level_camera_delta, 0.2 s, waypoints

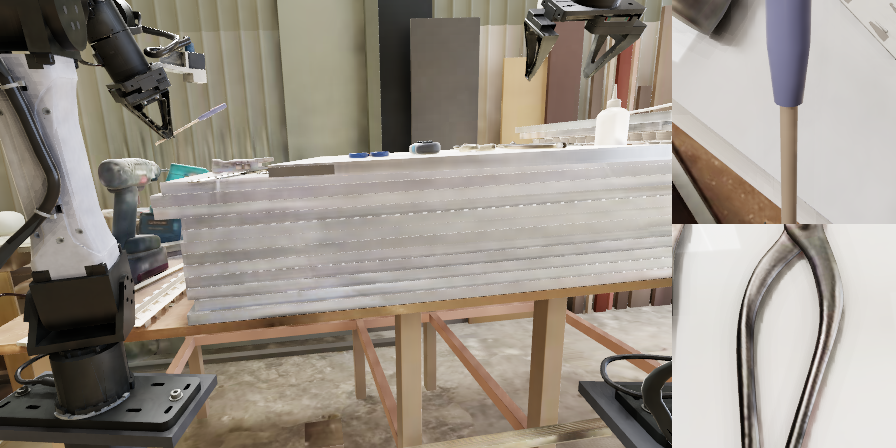R 330 -99 552, -3 79 62, 100 1 3, 82. L -278 -49 608, 24 89 39, 67 14 -73, 3. Camera 253, -1 20 98, 100 5 0

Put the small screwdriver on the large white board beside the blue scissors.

R500500500500500500500 L520488512507526510497
